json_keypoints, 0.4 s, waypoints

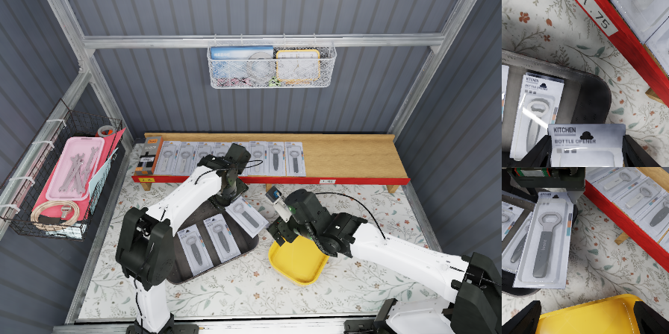R 285 -34 176, 60 40 -70, 67 -72 17, 88. L 373 119 135, 28 0 -96, 64 -75 19, 67. Camera -107 54 902, 62 -1 -78, -2 -100 -1
{"right": {"points": [213.2, -81.3, 260.0, 248.1, 5.3, 167.1, 321.1, -72.7, 185.0]}, "left": {"points": [339.3, 118.9, 249.7, 401.3, 86.9, 142.7, 345.5, 152.0, 126.5]}}

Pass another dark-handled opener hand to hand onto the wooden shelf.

{"right": {"points": [199.1, -81.6, 255.7, 236.4, 3.7, 162.4, 310.4, -72.8, 185.7]}, "left": {"points": [348.5, 95.7, 254.7, 412.4, 69.9, 149.8, 362.8, 121.5, 132.7]}}
